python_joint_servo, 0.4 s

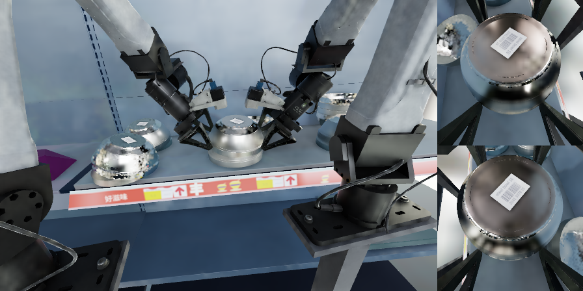R joints -13 82 38 -36 -39 -88, 254 -181 60, 27 59 -76, 96 -25 15, 92. L joints -29 105 64 -29 35 73, 288 -39 65, -4 -64 -77, -96 25 -16, 91. Camera -171 20 244, 90 -16 -41, -20 -98 -5
right.servo_j([-0.231, 1.435, 0.663, -0.629, -0.684, -1.542])
right.gripper.move(0.092)
left.servo_j([-0.501, 1.840, 1.111, -0.507, 0.616, 1.272])
left.gripper.move(0.091)

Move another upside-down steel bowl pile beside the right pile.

right.servo_j([-0.208, 1.591, 0.824, -0.782, -0.809, -1.533])
left.servo_j([-0.502, 1.984, 1.311, -0.694, 0.795, 1.276])
left.gripper.move(0.092)
